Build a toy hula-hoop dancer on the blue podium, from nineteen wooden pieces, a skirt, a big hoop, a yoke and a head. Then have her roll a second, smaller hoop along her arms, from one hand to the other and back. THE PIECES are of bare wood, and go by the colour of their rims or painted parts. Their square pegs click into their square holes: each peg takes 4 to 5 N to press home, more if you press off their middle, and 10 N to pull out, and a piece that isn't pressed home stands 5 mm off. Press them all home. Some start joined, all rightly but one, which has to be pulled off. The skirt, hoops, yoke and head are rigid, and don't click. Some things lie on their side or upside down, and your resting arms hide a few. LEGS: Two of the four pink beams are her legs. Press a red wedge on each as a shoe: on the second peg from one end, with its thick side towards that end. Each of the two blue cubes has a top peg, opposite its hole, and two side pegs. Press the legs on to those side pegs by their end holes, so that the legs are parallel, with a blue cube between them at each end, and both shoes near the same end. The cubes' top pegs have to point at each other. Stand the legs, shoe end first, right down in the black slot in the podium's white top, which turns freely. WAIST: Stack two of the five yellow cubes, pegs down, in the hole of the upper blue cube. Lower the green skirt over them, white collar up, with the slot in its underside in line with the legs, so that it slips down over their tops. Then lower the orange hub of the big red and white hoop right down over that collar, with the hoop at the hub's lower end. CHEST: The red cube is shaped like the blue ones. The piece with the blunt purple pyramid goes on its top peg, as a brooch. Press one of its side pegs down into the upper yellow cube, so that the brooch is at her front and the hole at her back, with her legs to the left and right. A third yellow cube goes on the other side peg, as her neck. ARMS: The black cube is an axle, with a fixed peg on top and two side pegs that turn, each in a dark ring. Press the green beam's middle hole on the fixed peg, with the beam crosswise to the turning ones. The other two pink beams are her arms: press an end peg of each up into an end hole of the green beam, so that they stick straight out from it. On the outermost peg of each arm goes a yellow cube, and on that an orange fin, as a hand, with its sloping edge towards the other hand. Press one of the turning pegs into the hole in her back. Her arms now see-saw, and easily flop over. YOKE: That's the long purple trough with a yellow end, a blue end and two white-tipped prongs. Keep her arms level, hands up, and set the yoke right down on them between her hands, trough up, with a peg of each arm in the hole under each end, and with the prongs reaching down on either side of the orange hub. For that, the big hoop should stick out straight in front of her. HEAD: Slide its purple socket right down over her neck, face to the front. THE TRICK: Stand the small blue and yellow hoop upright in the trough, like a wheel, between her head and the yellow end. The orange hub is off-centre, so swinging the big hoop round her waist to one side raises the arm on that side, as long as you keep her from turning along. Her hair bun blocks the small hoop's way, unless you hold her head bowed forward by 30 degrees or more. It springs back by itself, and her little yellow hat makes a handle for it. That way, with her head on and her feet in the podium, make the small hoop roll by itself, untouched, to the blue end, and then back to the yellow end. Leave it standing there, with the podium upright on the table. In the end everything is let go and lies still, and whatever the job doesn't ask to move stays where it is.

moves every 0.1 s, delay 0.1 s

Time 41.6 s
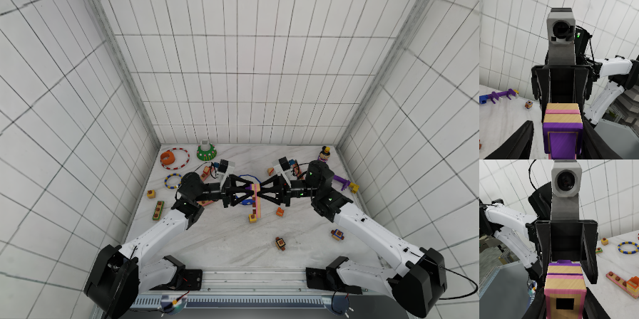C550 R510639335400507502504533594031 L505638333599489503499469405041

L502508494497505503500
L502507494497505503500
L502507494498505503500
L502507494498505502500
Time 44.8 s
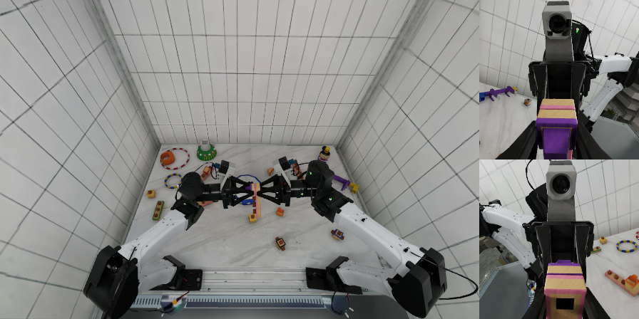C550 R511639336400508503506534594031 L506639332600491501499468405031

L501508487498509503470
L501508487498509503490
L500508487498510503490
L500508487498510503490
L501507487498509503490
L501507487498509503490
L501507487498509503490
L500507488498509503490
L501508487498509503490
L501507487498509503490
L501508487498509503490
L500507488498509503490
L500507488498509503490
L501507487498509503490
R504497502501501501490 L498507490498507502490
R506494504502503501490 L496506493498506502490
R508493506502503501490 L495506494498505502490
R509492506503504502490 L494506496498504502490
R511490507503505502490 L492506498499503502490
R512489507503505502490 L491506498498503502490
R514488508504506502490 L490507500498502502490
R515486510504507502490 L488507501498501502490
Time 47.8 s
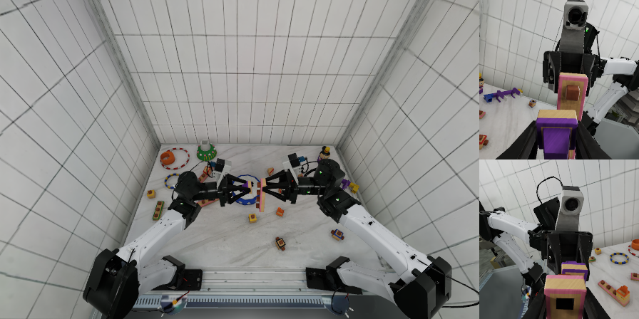C550 R514632336400502506506526596031 L503638334599490505502469405030

R501511509495504497490 L499509492498506502490
R501511509495504497490 L499509492498506502490
R501511509495504497490 L499509492498506502490
R501511509495504497490 L499508492498506502490
R501511509495504497490 L499508492498506502490
R501511510495505497490 L499509492498506502490
R501511510495505497490 L499509492498506502490
R501511509495504497490 L499509492498506502490
R501511508495504497490 L499509492498506502490
R501511509495504497490 L498514494498503504490
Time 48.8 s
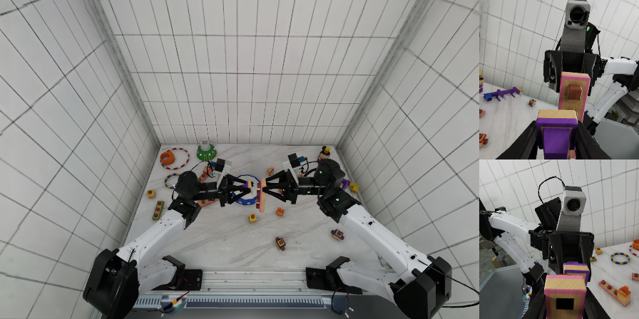C550 R514632336400502505505526596031 L503638334599491505502469405030

R501511509495504497490 L497518497498500505490
R501511509495504497490 L496524502498496508490
R501511508495504497490 L494529506499492510490
R501511509495504497490 L493535510499490512490
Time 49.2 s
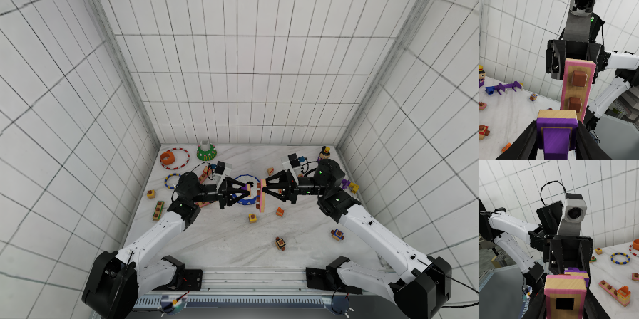C550 R514632336400502505505526596031 L502642334600495506505468405030

R501510508496504497490 L492540512499488514490
R501509508496504498490 L492542512499488517490
R501509508497504498490 L491542511499489519490
R501508508497504498490 L490543510499490521490
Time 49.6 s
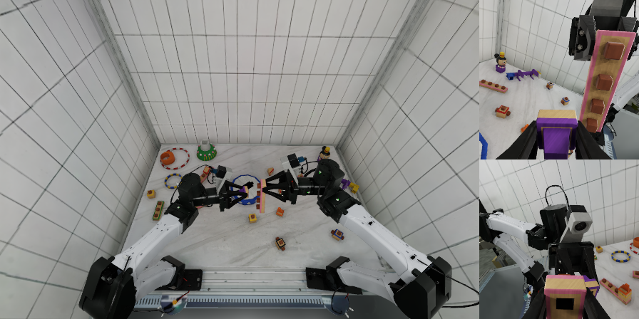C550 R514633336400503505506528596031 L500652337598508518520469407030

R501508508497504498490 L490543509500492522490
R501508508497504498490 L490541508501494524490
R501508508497504498490 L490538508502495525490
R501508508497504498490 L489538508502497526490
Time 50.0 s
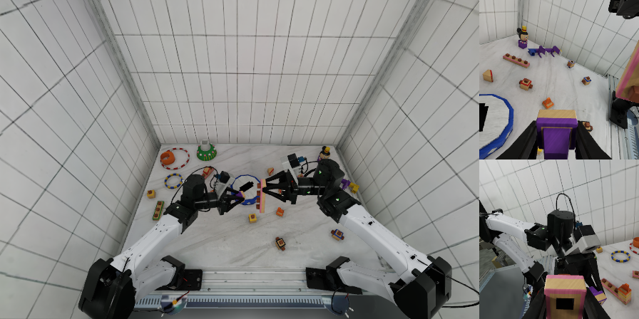C550 R514633336400503505506528596031 L497665340592529528536474410030

R501508508497503498490 L488541507501499528490
R500508507497503498490 L488541504500502529490
R500507505498502499490 L488539502500504529490
R499506504 L488537500500506528490
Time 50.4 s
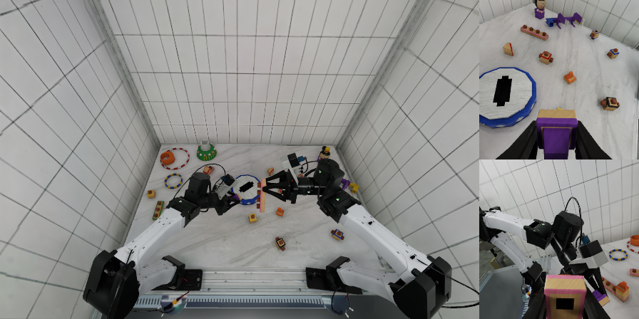C550 R515633337400504507508529596031 L493677344579552532545486412030

R499505503 L487537498500507528490
R499505503 L487535498499509528490
R499505502 L487533497499510528490
R499505502 L487531498498512527490
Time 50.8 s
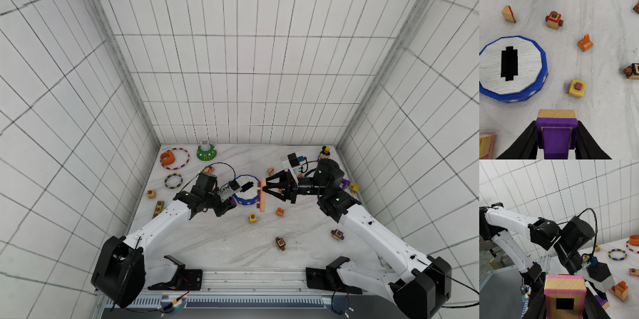C550 R515633337400504508508529595031 L489688345563572529544498410030

R499505502 L487530496497513527490
R499505502 L486530496496514526490
R499505502 L486529494495514526490
R499505502 L485527494494515525490
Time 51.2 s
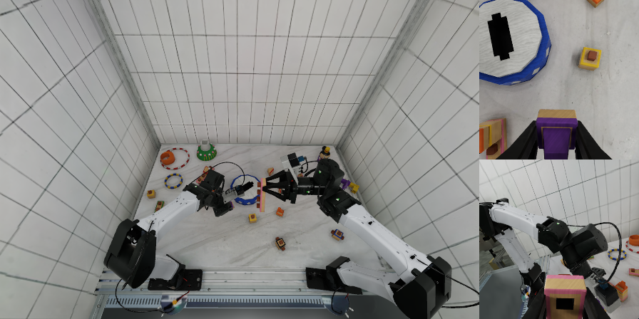C550 R515633337400504508509529595031 L485697346545587522534506406030

R500505502 L486526493494516524490
R500504501 L486525493493517523490
R500502500 L485524492492518523490
L486523492491518522490
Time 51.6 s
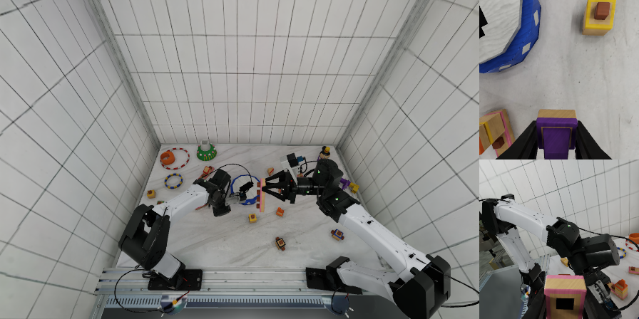C550 R515635338400504508509530595031 L480705347525596513519509402030

L486522492490518521490
L488522491491515517490
L490521490491513514490
L493520489493509509490
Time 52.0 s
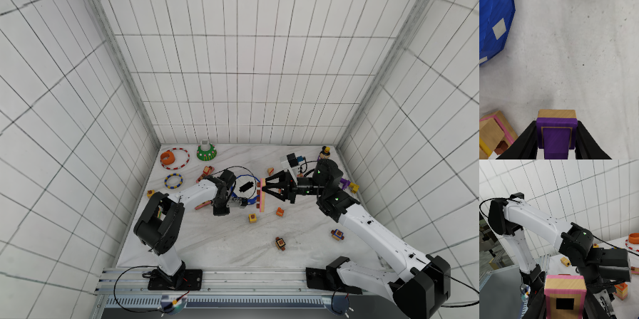C550 R515635338400504508509530595031 L477712348508600506504506400030

L497517491494506506490
L500515491495504503490
L501515491495503502490
L500516489495503502490
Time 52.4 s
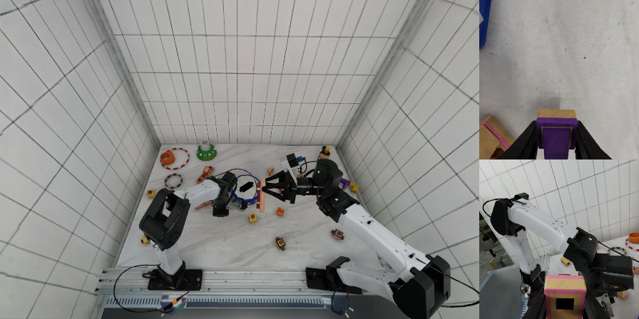C550 R515635338400504508509530595031 L475716348503600505499505400030

L500517488494503502490
L500516488494502502490
L500515488494502502490
L500514487494502502490
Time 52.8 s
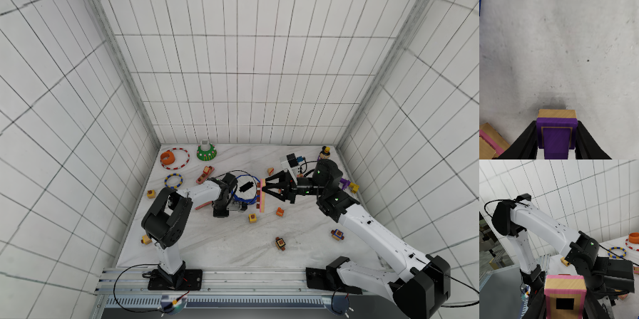C550 R515635338400504508509530595031 L475719348502600505498505400030

L500511487494502501490
L500509487494502501490
L500508487494502501490
L500508487494502502490
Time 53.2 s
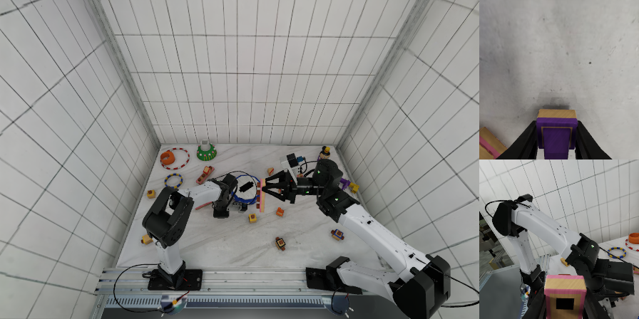C550 R515635338400504508509530595031 L475720348502600505498505400030

L499507486494502502490
L499507486494502502490
L499508486493501502490
L499507486493501502490
L499507487494501501490
L499507487494501501490
L499507487494501501490
L499506487493501502490
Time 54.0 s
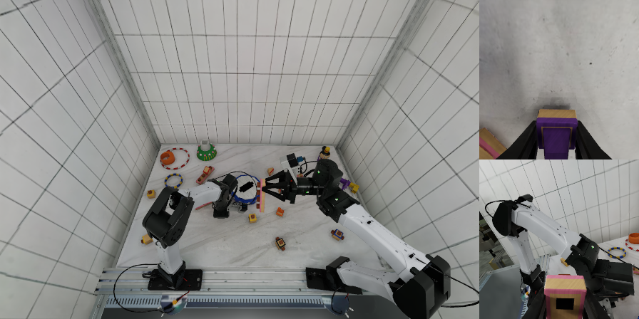C550 R515635338400504508509530595031 L475720348502600506498506400030

L499506487493501502490
L499506487494501501490
L500504488494501501490
L500504488495501501490
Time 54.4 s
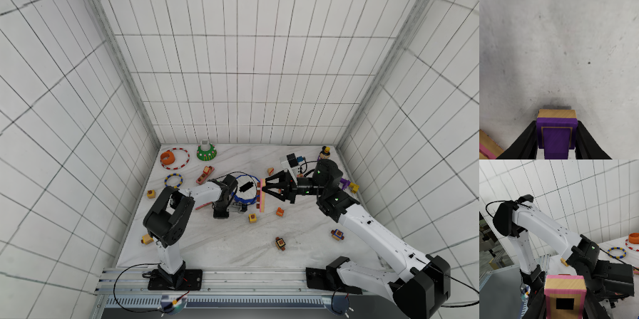C550 R515635338400504508509530595031 L475721348502600505498505400030

L500504489495501501490
L501503489495501501540
L501503489495501501540
L500498489495501500537
L499492490495501501505
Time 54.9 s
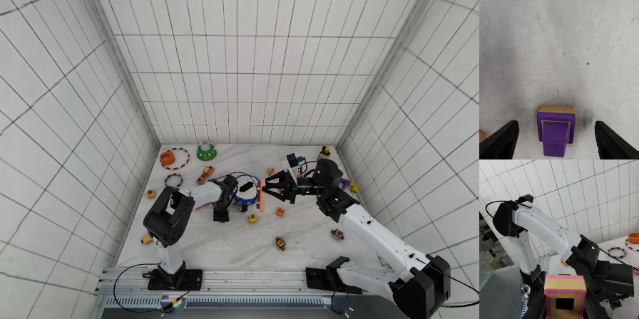C550 R515635338400504508509530595031 L475721348502600505497505400069

L497483491495499500500
L497473493495498500500
L492463498497494499484
L487458500497491499484
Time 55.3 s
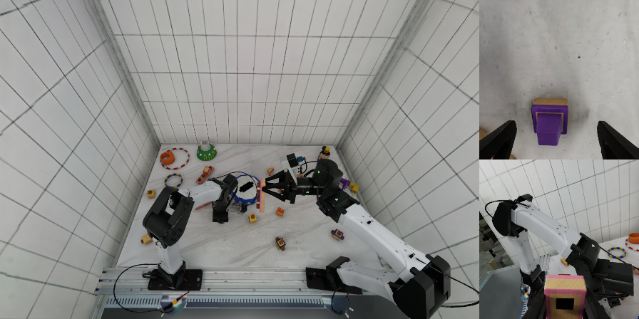C550 R515635338400504508509530595031 L475718347500600502498502400069

L475460501497485499490
L467464502495480499500
L461469501495476500500
L460472502495474499500
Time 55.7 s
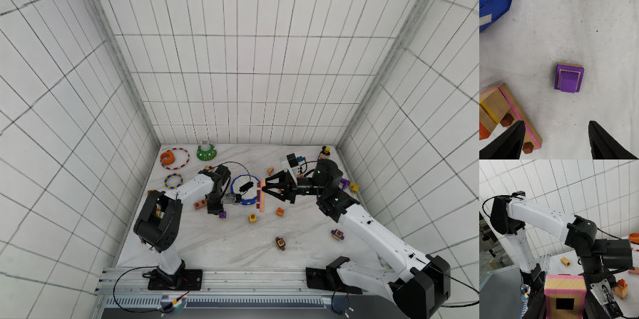C550 R515635338400504508509530595031 L467708351500600503512503401056

L474480498496481499500
L474481499496481499500
L471482500497479499500
L464481504497475498500
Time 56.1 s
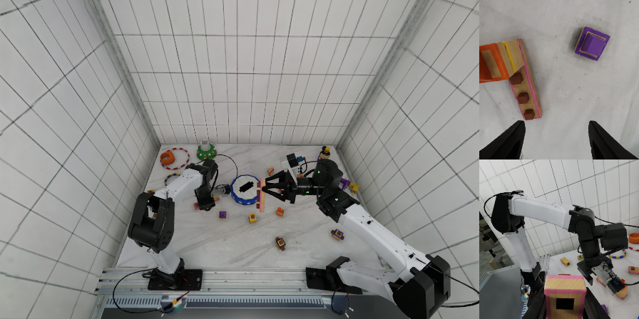C550 R515635338400504508509530595031 L457703353499600501532502405056

L459481506498473498500
L461482505498473498500
L462484504498473498500
L462488503498473498500
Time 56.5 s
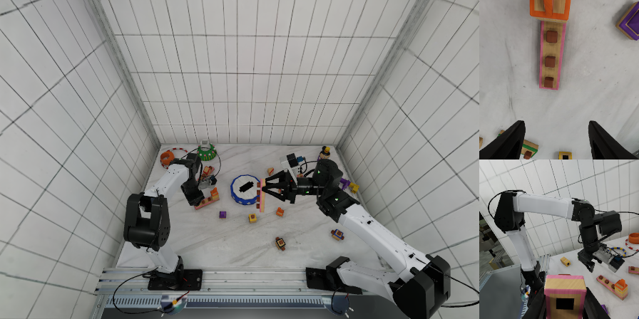C550 R515635338400504508509530595031 L445700356499600501553502415056

L462491503497473498500
L462495504497473498500
L462498504496473498500
L462502504496473497500
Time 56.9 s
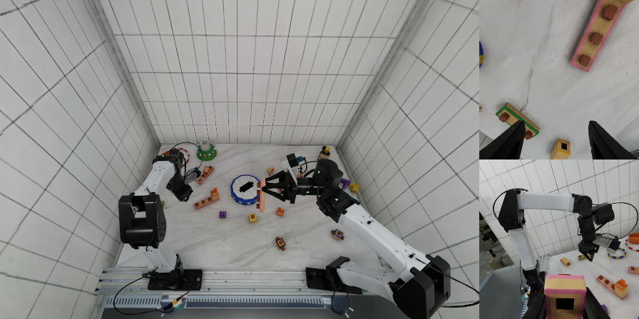C550 R515635338400504508509530595031 L430697360499600503576503435056

L461503504496473497500
L461505504497473497500
L462507504497473497500
L463510504498473497500
